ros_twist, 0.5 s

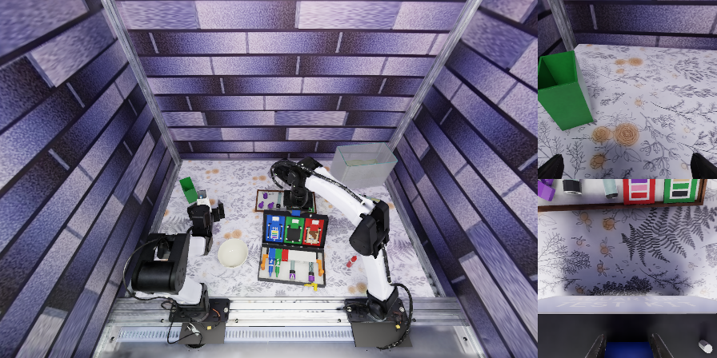R 305 -39 167, 4 -2 -100, -9 -100 2, 32. L 380 330 101, 92 17 -34, 17 -98 -4, 94. Camera -143 68 886, 65 0 -76, 0 -100 0

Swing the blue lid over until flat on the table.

right_twist: {linear: {x: 0.077, y: -0.004, z: -0.114}, angular: {x: 0.02, y: 0.19, z: 0.00}}
right_gripper: {position: 0.028}
left_twist: {linear: {x: 0.000, y: 0.000, z: 0.000}, angular: {x: 0.00, y: 0.00, z: 0.00}}
left_gripper: {position: 0.094}
